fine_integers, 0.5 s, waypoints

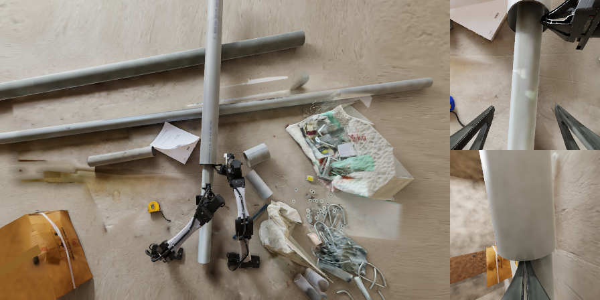R 572 0 127, 31 86 -41, 0 -43 -90, 0. L 384 18 176, 48 15 -86, 13 -99 -9, 91. Camera 378 -85 1459, 23 2 -97, 10 -100 0
57184,-10,12745,-19921,2040,-3140,0,38444,1800,17569,-29119,-1603,-7707,9066

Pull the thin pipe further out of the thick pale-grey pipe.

57185,-9,12716,-19942,1986,-3124,0,48196,2599,11564,-29334,-611,-6934,9160
